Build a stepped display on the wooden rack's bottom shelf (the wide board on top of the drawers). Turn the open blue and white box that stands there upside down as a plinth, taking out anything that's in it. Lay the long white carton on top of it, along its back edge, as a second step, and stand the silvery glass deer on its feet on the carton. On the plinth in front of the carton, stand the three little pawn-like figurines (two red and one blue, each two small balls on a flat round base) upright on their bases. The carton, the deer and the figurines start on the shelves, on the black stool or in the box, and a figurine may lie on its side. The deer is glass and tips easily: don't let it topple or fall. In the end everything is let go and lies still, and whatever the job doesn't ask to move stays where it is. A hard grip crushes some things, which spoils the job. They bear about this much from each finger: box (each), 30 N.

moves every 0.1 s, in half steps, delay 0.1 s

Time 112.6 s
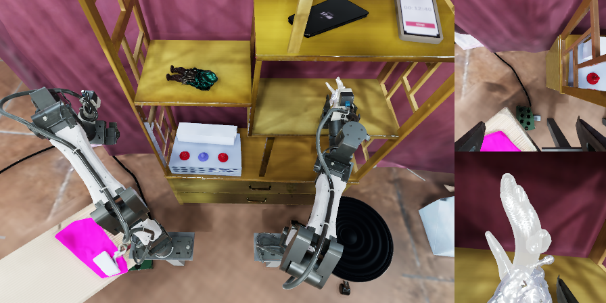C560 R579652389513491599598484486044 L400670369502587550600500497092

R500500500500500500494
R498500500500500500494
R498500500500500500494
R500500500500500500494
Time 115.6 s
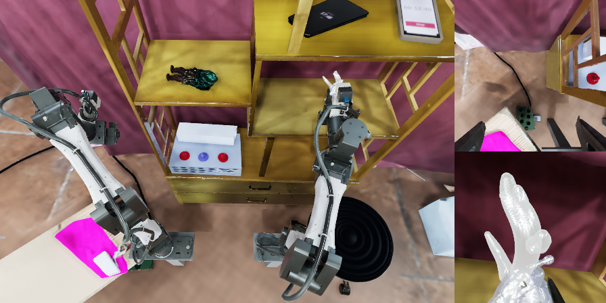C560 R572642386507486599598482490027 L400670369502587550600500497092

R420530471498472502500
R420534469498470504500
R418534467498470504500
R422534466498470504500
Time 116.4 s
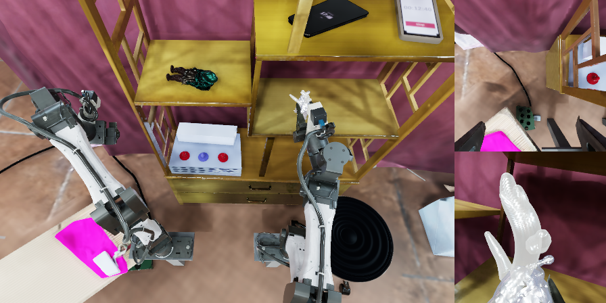C560 R547640372479478595596479516027 L400670369502587550600500497092

R425546460496468502500
R432548463494470505500
R429548461494468505500
R429552461494468505500
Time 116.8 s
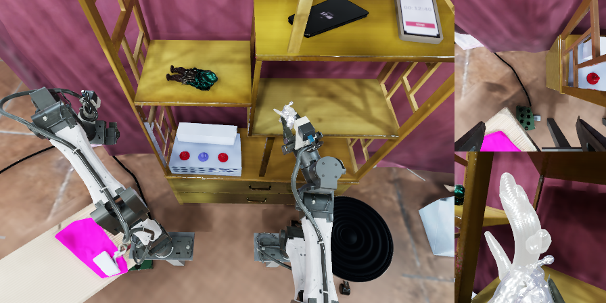C560 R535641363465474590593477530027 L400670369502587550600500497092

R434554463494470503500
R432554465492470503500
R428554468492470505500
R435556473490472505500
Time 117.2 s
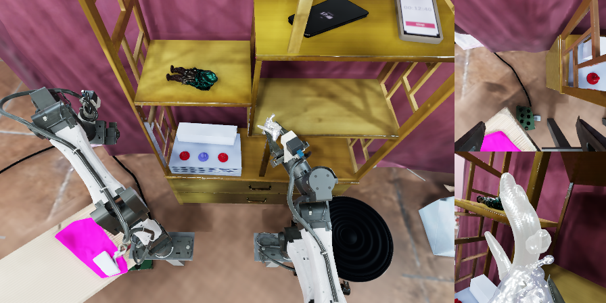C560 R523644355449472581586477546027 L400670369502587550600500497092

R437560495486482504500
R435560511486488502500
R440562523486492502500
R446574544482500498500
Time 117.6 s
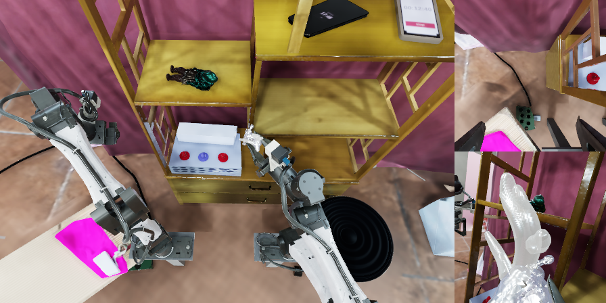C560 R510648350436472572577480561027 L400670369502587550600500497092

R445580552481504496500
R447578550483504494500
R450580554483506494500
R452574556485508494500
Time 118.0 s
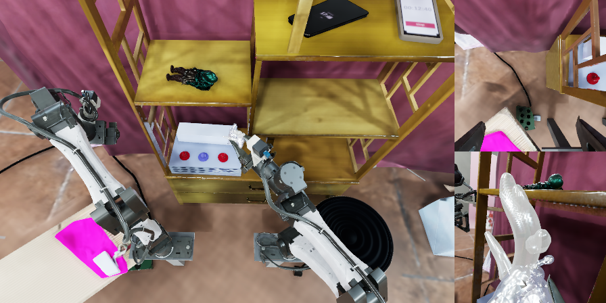C560 R500655357434477572575483564027 L400670369502587550600500497092

R454570553487506495500
R451568552487508495500
R447564548490508497500
R450554544492508497500
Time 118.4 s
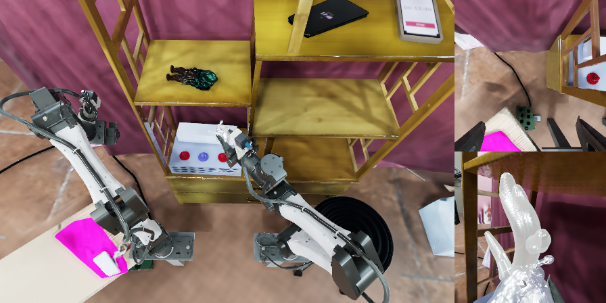C560 R490664366435483574576486564027 L400670369502587550600500497092

R450550544494508497500
R448538542498510500500
R448530536498508502500
R447540534496508500500
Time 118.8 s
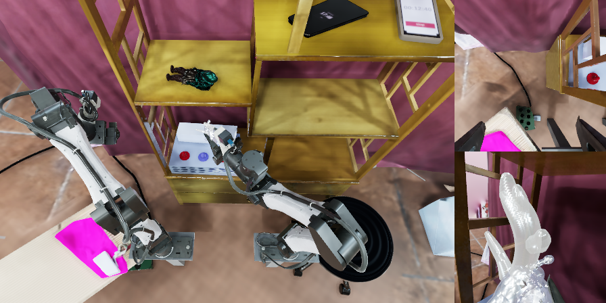C560 R480673373436487576577487563027 L400670369502587550600500497092

R447544534498508500500
R449542532498506500500
R451552532
R451552532
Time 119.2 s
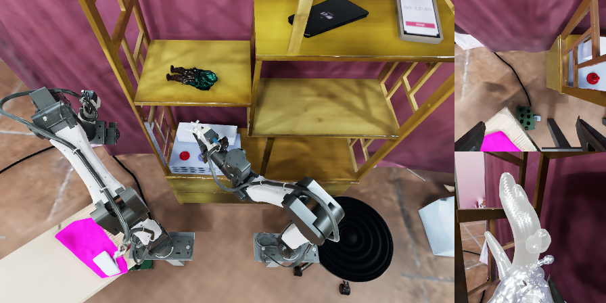C560 R470680378438488577578487561027 L400670369502587550600500497092

R453552531498502498500
R462552542497494494500
R472544555500486496500
R478534555502482498500
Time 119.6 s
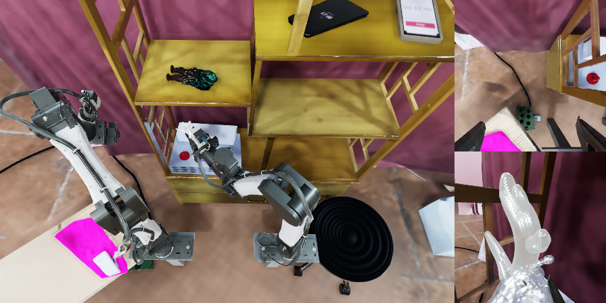C560 R462689385437490577578487561027 L400670369502587550600500497092

R496524555502480496500
R503512544502478496500
R506500540502476496500
R503508532500478496500
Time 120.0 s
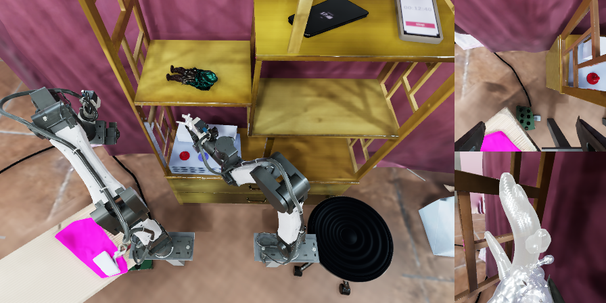C560 R462691395433490573574485566027 L400670369502587550600500497092

R500514518498480496500
R491520511496486496500
R489520509496490496500
R489520513498492498500
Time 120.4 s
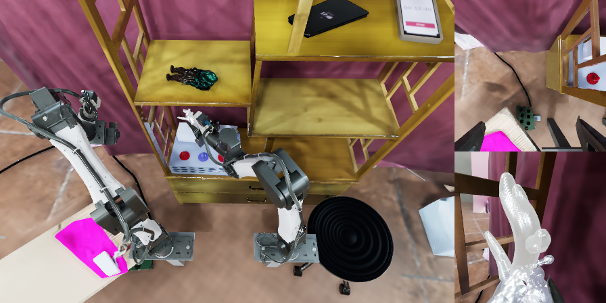C560 R462691399427491568569484571027 L400670369502587550600500497092

R492522515498494498500
R492524515
R496520517
R500516514
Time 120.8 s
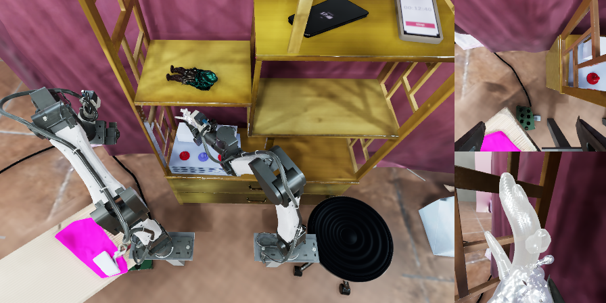C560 R459692400426491566567484573027 L400670369502587550600500497092

R501514510
R505514506
R505516506
R505516506
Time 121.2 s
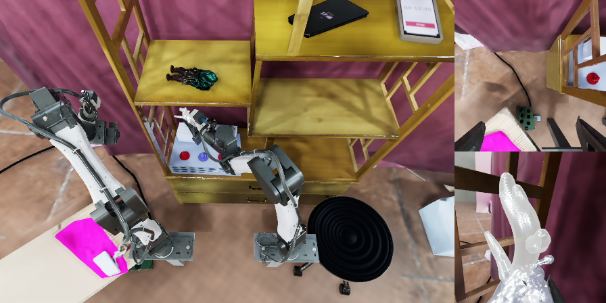C560 R459692401426491566567484573027 L400670369502587550600500497092

R505516506
R507514505
R504508504
R502504500
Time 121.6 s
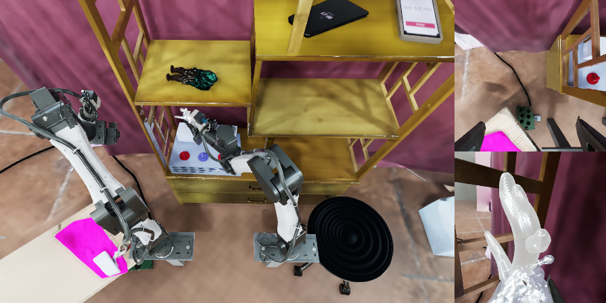C560 R459694402425492566566484573027 L400670369502587550600500497092

hold
hold
R500504502
R498506504
R498508504
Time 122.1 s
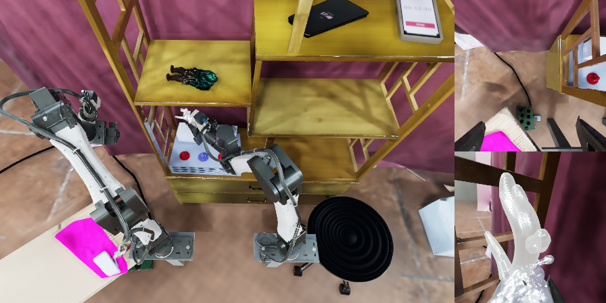C560 R459694402425492566566484573027 L400670369502587550600500497092

R498506504
R500502502
R500502502
R500504502
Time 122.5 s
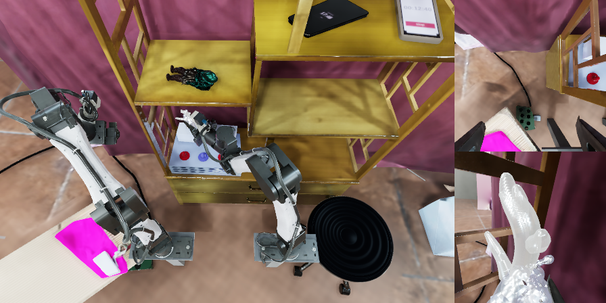C560 R459697402425493566566484573027 L400670369502587550600500497092

R500508500
R500508500
R502510500
R502512500
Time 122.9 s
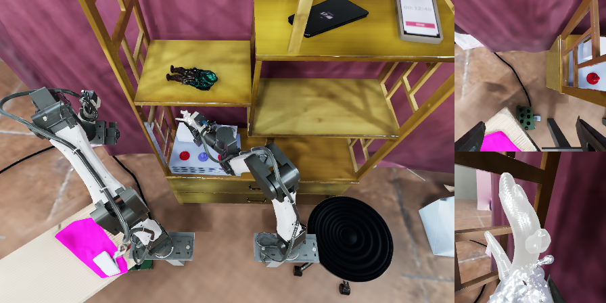C560 R459698403425492566566484573027 L400670369502587550600500497092

R502514498
R502518498
R502520498
R502520498
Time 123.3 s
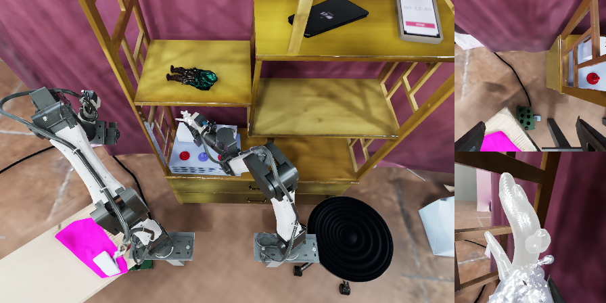C560 R459698403425491566566484573027 L400670369502587550600500497092

R502518498
R502518498
R502518498
R502518498
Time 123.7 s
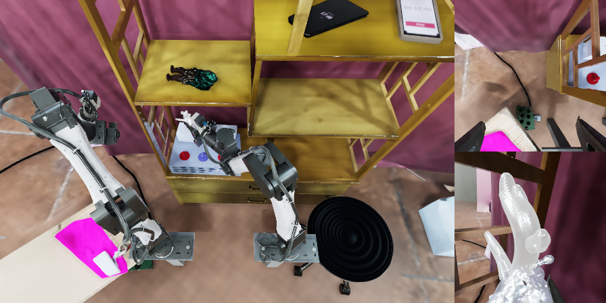C560 R459698403425490566566484573027 L400670369502587550600500497092

R504516498
R504516498
R502516498
R502514498
R500500500500500500500
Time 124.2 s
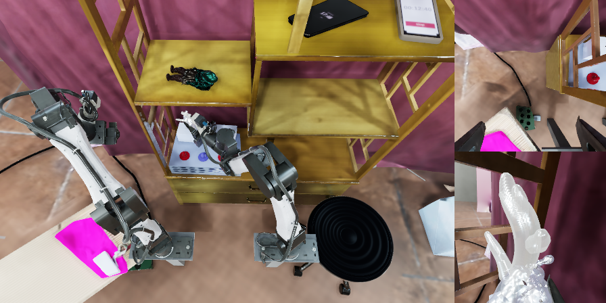C560 R459698403425490566566484573027 L400670369502587550600500497092

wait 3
R500500500500500500514
R500500500500500500509
hold
R500490500
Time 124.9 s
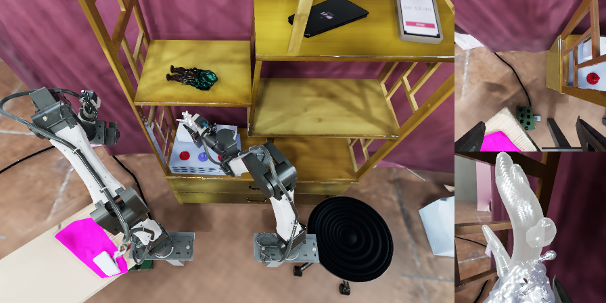C560 R459700403425491566566484573037 L400670369502587550600500497092

R500488500
R500490500
R500490500
R500490500502500502506
R500490500502500502506
R500490500
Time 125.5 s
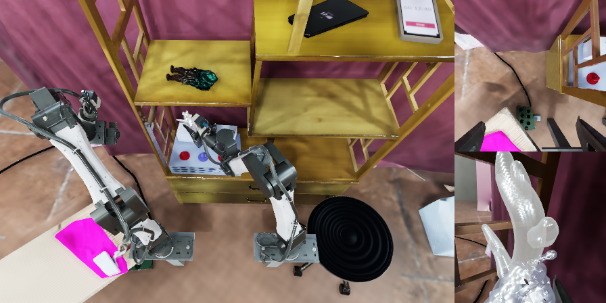C560 R459700403425491566566484573040 L400670369502587550600500497092

R500490500
R500490500
R500490500
R500490500
R500492500
R500492500
R500492500
R500494500
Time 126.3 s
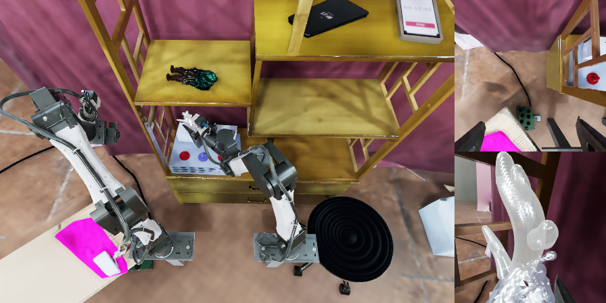C560 R459700403425491566566484573041 L400670369502587550600500497092

R500494500
R500494500
R500494500
R500494500
R500494500
R500494500
R500494500
R500494500
R500494500
R500494500
R500496500
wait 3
R500498502500500500525
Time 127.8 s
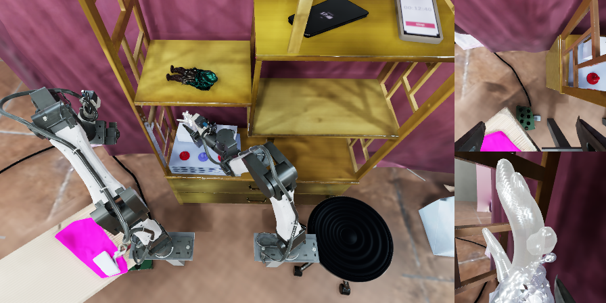C560 R459699402425491566566484573041 L400670369502587550600500497092

R500498502500500500525
R500498502500500500511
R500498502
R500498500
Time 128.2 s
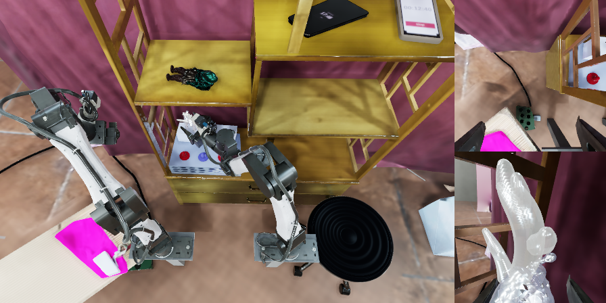C560 R459699402425490566566484573066 L400670369502587550600500497092

R500498500
R506500495
R511502491
R528506477
R542516461
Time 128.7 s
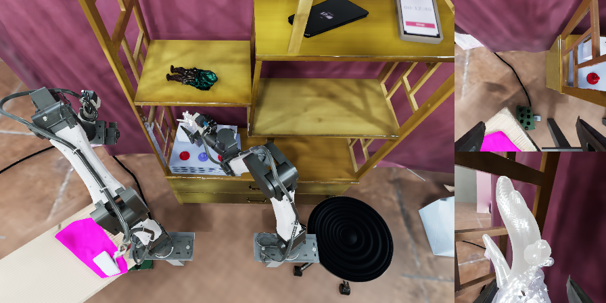C560 R460697402425489566567484573066 L400670369502587550600500497092

R552528446494500497500
R554534438491500495500
R550526428487506495500
R546518423483510496500
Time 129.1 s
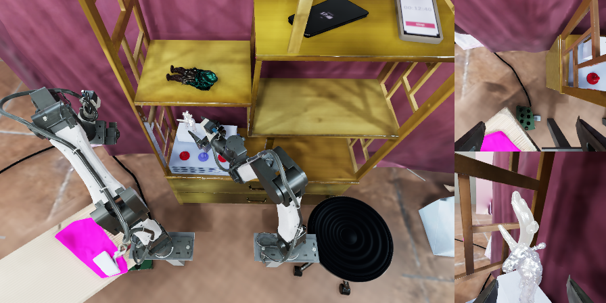C560 R468696394426488567567484572066 L400670369502587550600500497092

R538512427484514498500
R541512431478514498513
R545516433473514495513
R551512436473514495506
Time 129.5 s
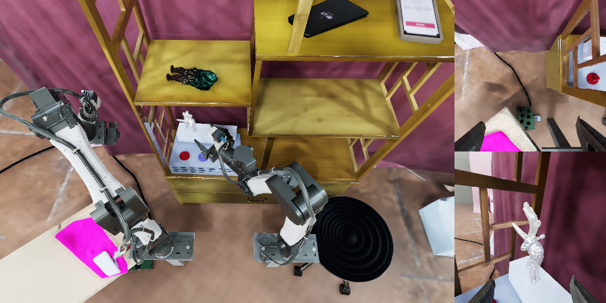C560 R476693383430493571571489569076 L400670369502587550600500497092

R553502436475512497510
R553510436475510497510
R550514440478508498505
R531522456484506498500
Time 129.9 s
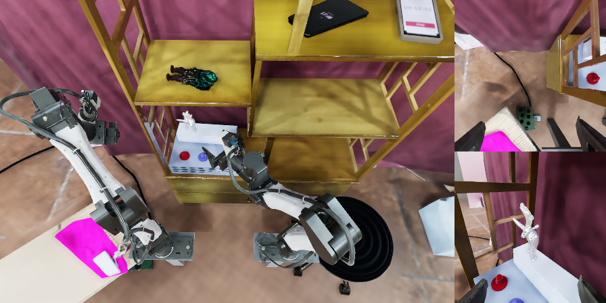C560 R485688373434501575575495566088 L400670369502587550600500497092

R522530463485504496500
R518542466483502492500
R518540464485502492500
R515534468487502495500
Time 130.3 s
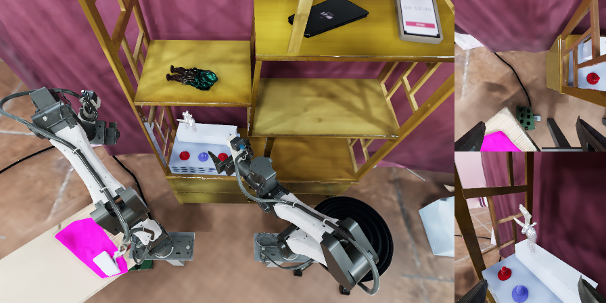C560 R490685367436504577577499564088 L400670369502587550600500497092

R509540475487502493500
R508546481487502491500
R506548481487500491500
R506546481489500491500
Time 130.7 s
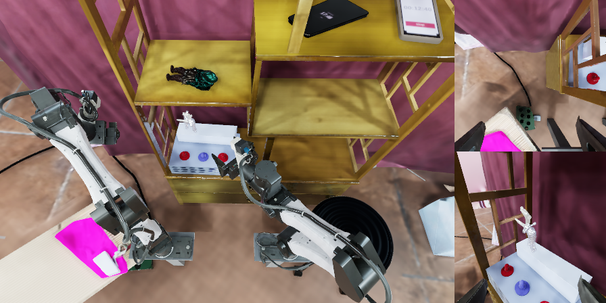C560 R493683363437504577577500563088 L400670369502587550600500497092

R504546481489500491500
R502548484487500491500
R499550490487500491500
R495552494489500491500
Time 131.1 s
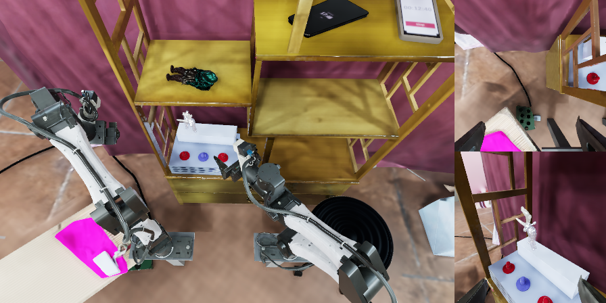C560 R495682361437504577577500563088 L400670369502587550600500497092

R494554497489500491500
R494554497489500491500
R494552497489500491500
R496540498491500493500
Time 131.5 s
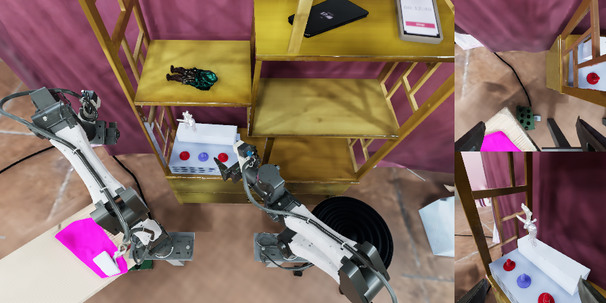C560 R495684361437506577577501563088 L400670369502587550600500497092

R498524500493500495500
R500514500
R498508500
R500504500
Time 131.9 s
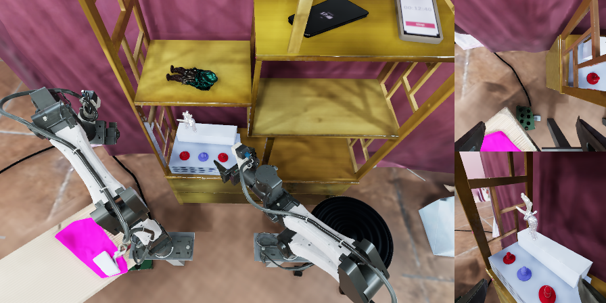C560 R494688361437510577578501563088 L400670369502587550600500497092

hold
hold
hold
hold
